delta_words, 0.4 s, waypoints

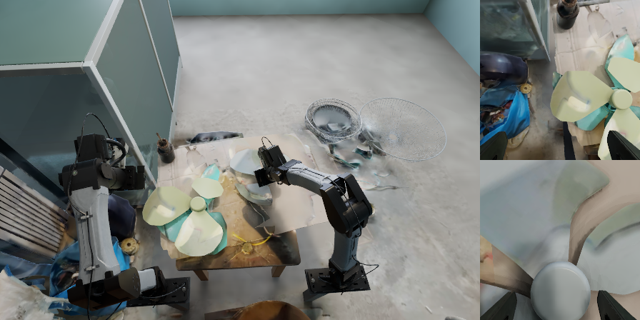R 100 936 562, -21 86 47, 92 1 39, 74. L -348 682 396, -4 88 47, 100 0 7, 92. Camera 987, -1 83 56, 100 1 0

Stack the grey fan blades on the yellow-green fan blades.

R left 1 down 14 tipnear 1 tipright 1 open 1 L right 0
